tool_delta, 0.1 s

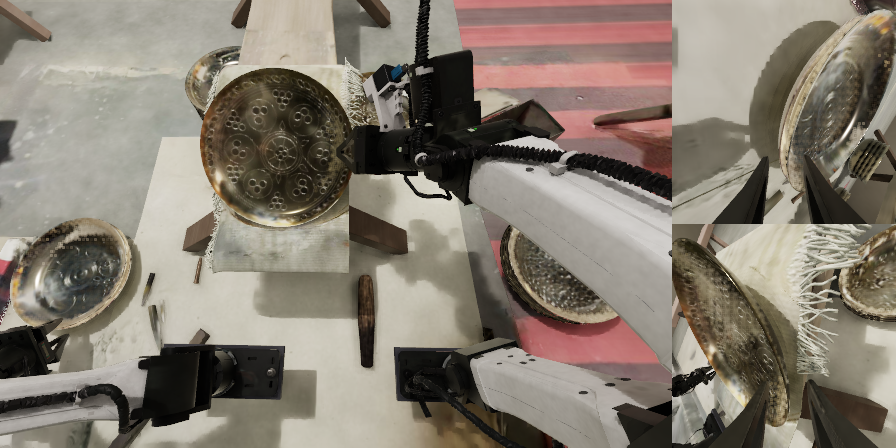R 21 410 288, -61 65 44, 79 52 33, 39. L -601 650 12, -11 83 54, -15 -56 82, 34. Camera 708, -1 93 36, 100 1 0

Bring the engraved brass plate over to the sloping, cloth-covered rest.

R503500498499501500499 L500500500500500500499
